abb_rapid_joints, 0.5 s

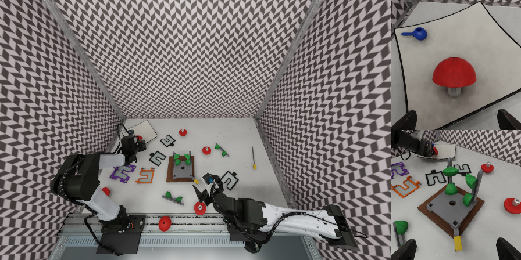R joints 80 39 21 -9 39 16, 150 -80 186, 74 57 -36, 62 -79 2, 81. L joints 1 102 41 25 -13 -4, 443 350 67, 79 23 -57, 24 -97 -7, 80. Camera -45 -55 799, 63 1 -77, 0 -100 -1
T_ROB_R: MoveAbsJ [79.6,38.8,21.3,-9.2,38.5,15.6], vmax, fine, tool0;
T_ROB_R: g_MoveTo 80.7;
T_ROB_L: MoveAbsJ [1.0,101.9,41.0,25.1,-13.4,-3.5], vmax, fine, tool0;
T_ROB_L: g_MoveTo 79.5;

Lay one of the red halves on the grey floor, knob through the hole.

T_ROB_R: g_MoveTo 79.9;
T_ROB_L: MoveAbsJ [2.4,115.9,34.7,60.5,-12.4,2.3], vmax, fine, tool0;
